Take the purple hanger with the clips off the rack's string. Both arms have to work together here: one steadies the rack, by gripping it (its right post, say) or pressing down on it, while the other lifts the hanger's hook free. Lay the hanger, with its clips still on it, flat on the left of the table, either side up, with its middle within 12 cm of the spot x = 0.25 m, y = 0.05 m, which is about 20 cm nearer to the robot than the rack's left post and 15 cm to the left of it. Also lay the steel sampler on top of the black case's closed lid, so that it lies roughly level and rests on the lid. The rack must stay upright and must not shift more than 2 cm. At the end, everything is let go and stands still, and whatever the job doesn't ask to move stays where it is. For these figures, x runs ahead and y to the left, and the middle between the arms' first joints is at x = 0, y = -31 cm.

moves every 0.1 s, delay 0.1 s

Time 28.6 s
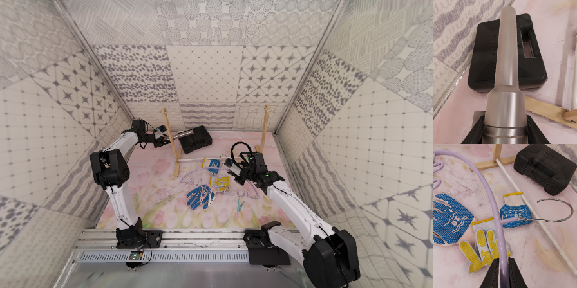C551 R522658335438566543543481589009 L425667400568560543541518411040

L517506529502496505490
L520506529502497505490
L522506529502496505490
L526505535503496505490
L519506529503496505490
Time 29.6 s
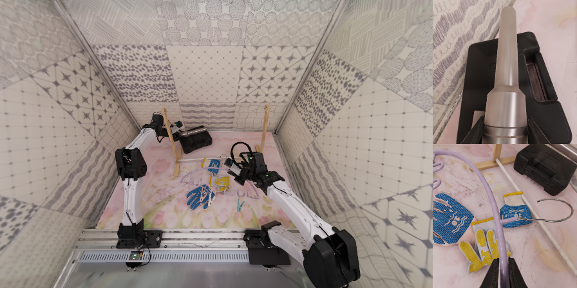C551 R522658335438566543543481589009 L446671412570560539536517408040

L499514519505495505490
L495513517505494504490
L493513518506494504490
L493515518506494504490
L493516517505494504490
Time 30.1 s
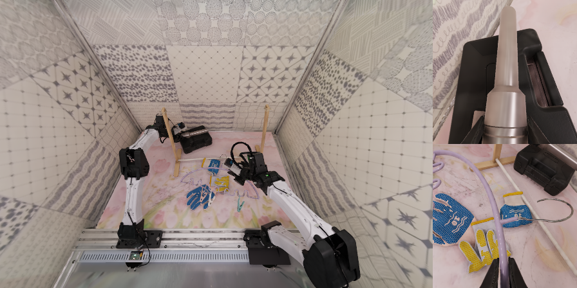C551 R522658335438566543543481589009 L448674412570561538535517408040

L493515518506494504490
L493515517506494504490
L493514517505495504490
L493511517505495505490
L493507517506495505490
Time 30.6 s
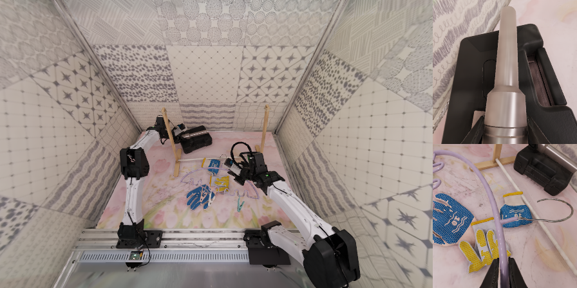C551 R522658335438566543543481589009 L448677412570561538536516408040

L493505517506495504490
L493504517506495504490
L493504517506495505490
L494504516506495504490
L495503514505496503490
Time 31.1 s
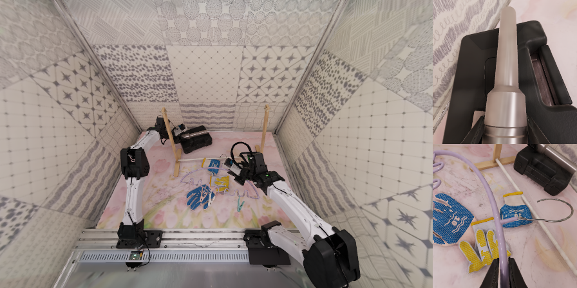C551 R522658335438566543543481589009 L447678414568562540537519409040

L497502510503497502490
L498501505
hold
hold
hold
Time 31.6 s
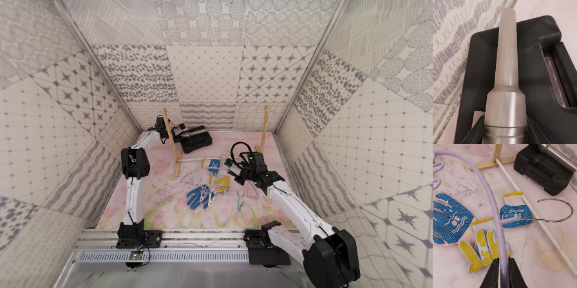C551 R522658335438566543543481589009 L446678417566561544539522411040

hold
L500501499500500500529
L500500499500500500529
L500501499500500500526
L500504495
L500505494497500500500
L500505494496500500500
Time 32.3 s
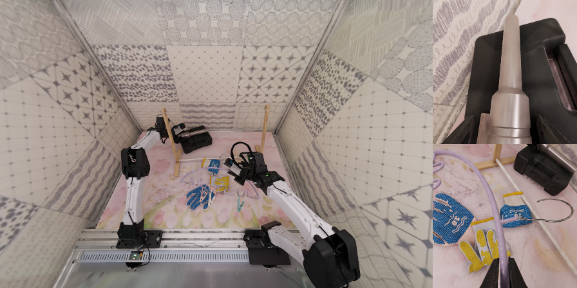C551 R522658335438566543543481589009 L446677418566560546539525411068

R486505500498499501492 L500505494496500500500
R471509500496498502492 L500505494496500500500
R460513501495499503492 L500504495
R471509505496502503492 L500503496
R472506508497504504492 L500502497
R469505510498504505492 L500501498
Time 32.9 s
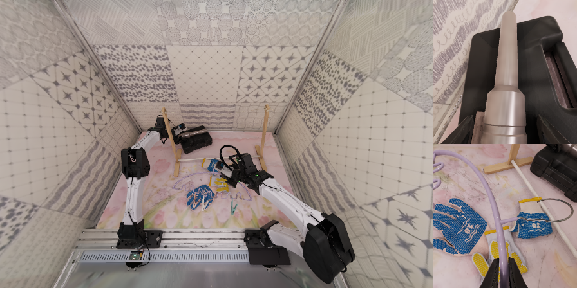C551 R510663332435567535538488592009 L446678417566561544539523411068

R459508508497502505492
R469504508498503505492
R469502510498504505492 L495493497
R466501511498504506492 L491486494
R457505510497502506492 L487479492
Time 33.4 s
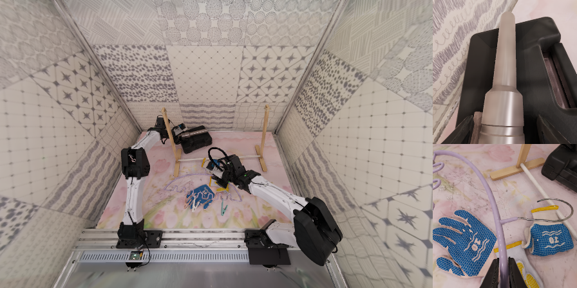C551 R496667331433568530537495593009 L446678416566561543539521410068

R468504509498502505492 L489478494
R468504509498503505492 L483473495504500501500
R465503509498503505492 L476472494504500501500
R456505509497502506492 L471471492504501501500
R467504508498502505492 L477475495504501501500
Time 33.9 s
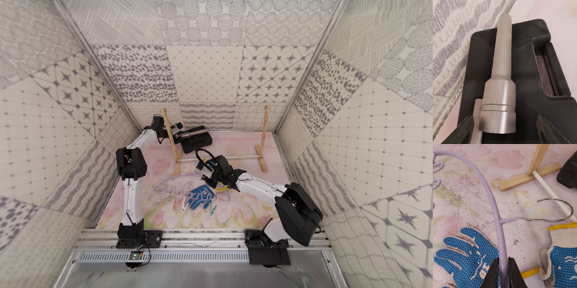C551 R482672331430567524535502594009 L441673412565563542540519410068

R468504508498503505492 L473480493504502501500
R465504508498503505492 L470483491504502500500
R455506508498502505492 L463484489504502500500
R466506507499502504492 L470484491504502500500
R467506507499503504492 L468483492504502501500
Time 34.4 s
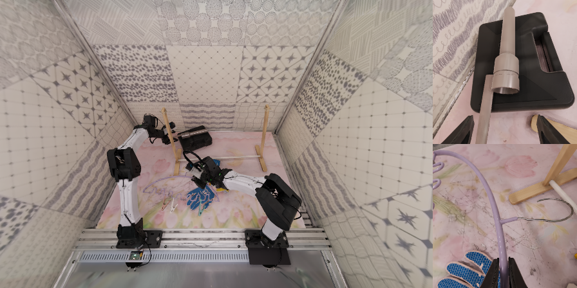C551 R467676331427566520533508594009 L428670409565563543541519411068

R465505507499504504492 L469484490504503501500
R456507508499503505492 L465483488504503501500
R466506506499503504492 L474481492505503500500
R468506506499503503492 L469478493506503500500
R466506508500503503492 L468475493507503501500
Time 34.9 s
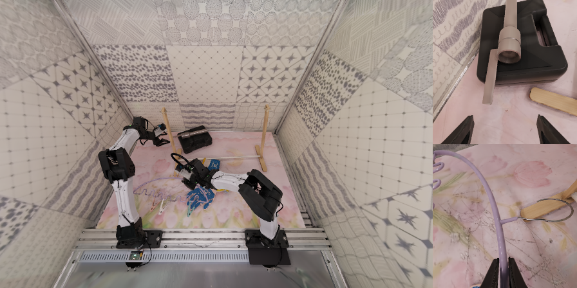C551 R455679330426565518533512594009 L416670405565564542541516410068

R456507508500503503492 L464475491507503501500
R467508505500503502492 L472482492505503500500
R468510504500503501492 L483487495504503500500
R467510506500504501492 L496491498504503500500
R458511508500504501492 L502495500503503500500
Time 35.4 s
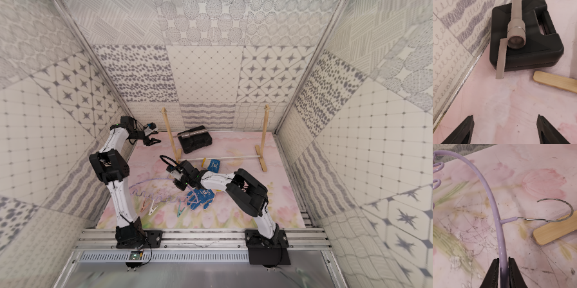C551 R440681331424563518532512594009 L405665402564563544541520411068

R470512505500503500492 L503496501502503500500
R472515502499503499492 L503496501502502500500
R470516503499503499492 L502496502
R461516505499504499492 L502499502
R472515503499503499492 L500499502
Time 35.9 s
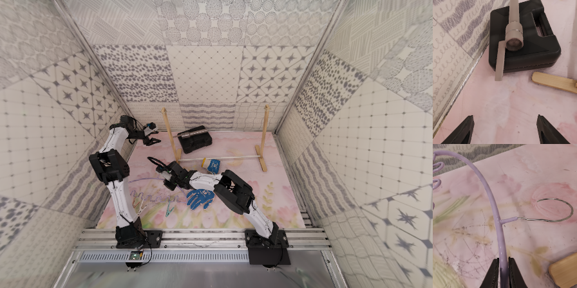C551 R424683331423561518532512594009 L406664402565562543539521411068

R484526502499503498492 L499499502
R492537503499503498492 L499500502
R495537507500504498492 L499500502
R496532507500504499492
R496518506501503501492
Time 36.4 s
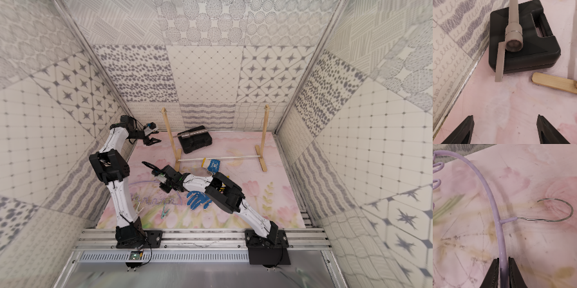C551 R421695330426566517533513593009 L406664402565562544539522411068

R495506506502503503492
R495503506502502504492
R496505505502502503492
R497506505502502502524
R498508504501502501524
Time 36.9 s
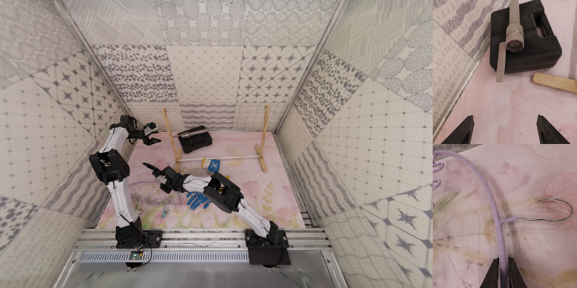C551 R420694331425563518533513593013 L406663402565562544539523411068

R499509503501502501519
R500511503
R501511502
R502512501
R503509500
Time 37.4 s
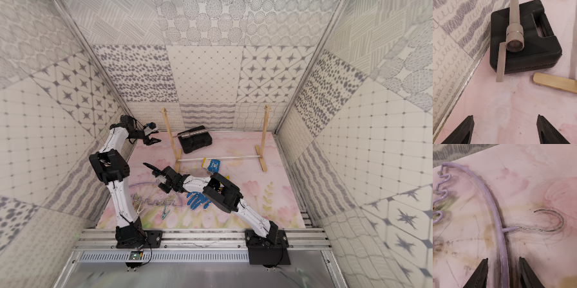C551 R419695331424562519534513593032 L406663402565562544539523411068

R502505500
R505494499
R509486497
R514475496
R517461496
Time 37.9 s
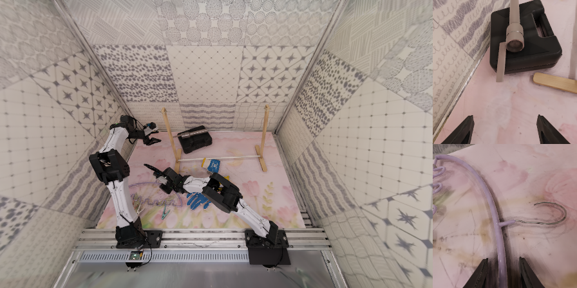C551 R421697331425563519534513593032 L406663402565562544539523411068

R521452496
R521447497
R521451499
R516464500
R515473500
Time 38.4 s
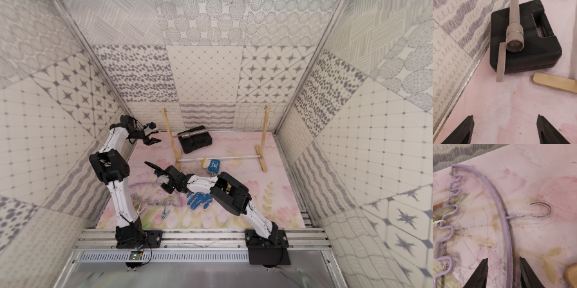C551 R426685328424562519534513593032 L406663402565562544539523411068

R515477500
R516477501
R514472502
R512470502
R512472501
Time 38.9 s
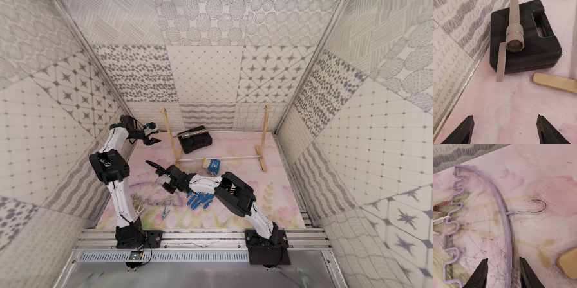C551 R430682327425563519535513593032 L406663402565562544539523411068

R512475501
R512476501
R511478501
R509479501
R507480501
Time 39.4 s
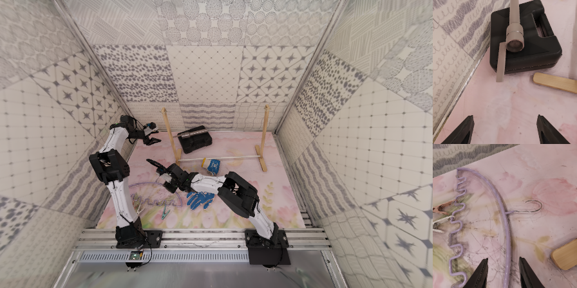C551 R432680327425563520535513593032 L406663402565562544539523411068

R506482502
R506482502
R506482502
R505483501
R503489500
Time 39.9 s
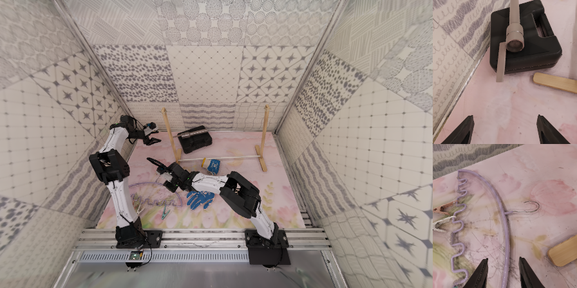C551 R433676328425562520535513593032 L406663402565562544539523411068

R501497499
R501504498
R501505499
R500504500
R500503500
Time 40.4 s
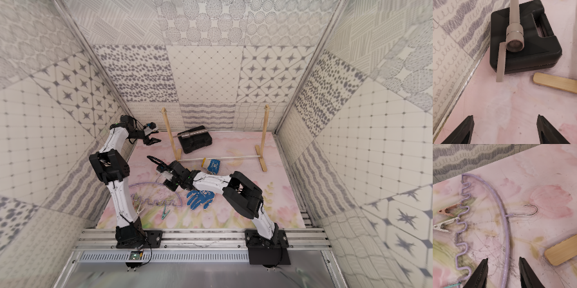C551 R433674327424562519534513593032 L406663402565562544539523411068

R499502500
R499503500
R499502500
R499502501
R499502501
R499502501
hold
R499502500
hold
hold
R500502501
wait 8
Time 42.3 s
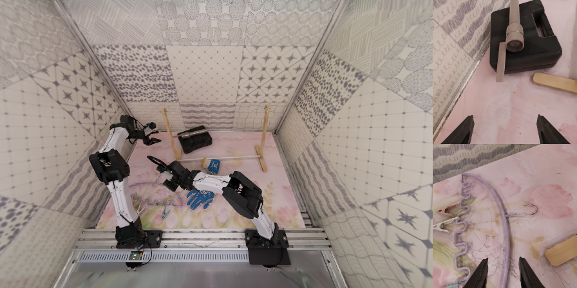C551 R433675327424562519534513593032 L406664402565562544539523411068

done
